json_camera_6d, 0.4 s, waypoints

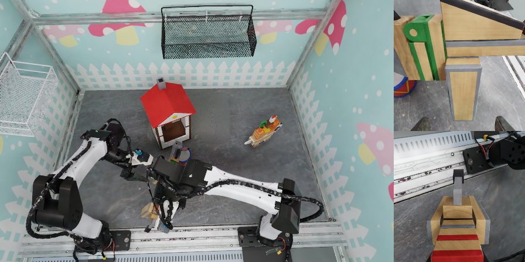R -117 245 773, -47 61 64, -88 -40 -26, 31. L -180 155 881, 76 49 42, -21 80 -56, 62. Camera 986, 2 -51 -86
{"right": {"position": [-0.117, 0.245, 0.773], "rotation": [-0.102, 0.684, -0.722, -0.878, -0.403, -0.258], "gripper": 0.031}, "left": {"position": [-0.180, 0.155, 0.881], "rotation": [0.611, -0.337, -0.716, -0.211, 0.802, -0.558], "gripper": 0.062}}

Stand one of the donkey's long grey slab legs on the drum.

{"right": {"position": [-0.113, 0.245, 0.773], "rotation": [-0.102, 0.683, -0.723, -0.881, -0.400, -0.253], "gripper": 0.000}, "left": {"position": [-0.176, 0.155, 0.877], "rotation": [0.586, -0.369, -0.722, -0.205, 0.794, -0.572], "gripper": 0.062}}
